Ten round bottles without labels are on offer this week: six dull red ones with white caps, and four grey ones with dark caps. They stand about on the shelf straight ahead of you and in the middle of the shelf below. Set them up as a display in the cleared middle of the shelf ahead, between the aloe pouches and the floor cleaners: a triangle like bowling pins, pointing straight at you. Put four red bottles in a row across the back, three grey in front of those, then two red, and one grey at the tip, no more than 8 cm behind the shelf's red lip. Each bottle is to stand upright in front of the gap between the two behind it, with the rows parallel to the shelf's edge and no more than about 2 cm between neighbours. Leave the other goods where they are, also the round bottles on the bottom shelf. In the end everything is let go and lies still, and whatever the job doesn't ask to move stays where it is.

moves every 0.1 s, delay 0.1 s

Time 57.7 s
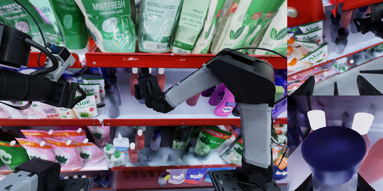C540 R504595386485531594599499517060 L450561325522567571596499471070

R490501505502498502490
R491501504
R492501503
R492501503
R492501503
R492501503
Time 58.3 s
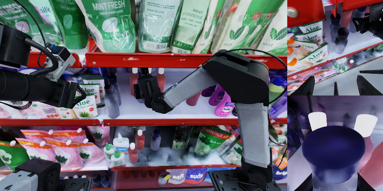C540 R503595386484529594599499517060 L450561325522567571596499471070

R493501502
R496501501
R497501500
R497501499
R498501499
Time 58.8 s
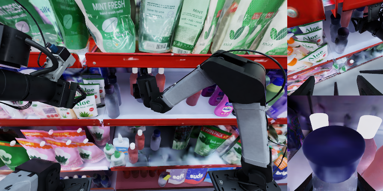C540 R502595387484528595599500517060 L450561325522567571596499471070

R498501499
R498501499
R498501499
R498501499
hold
R499502499500499500514
R499502499500499500510
R500501494500499500506
R505495490
R507493477501503501500
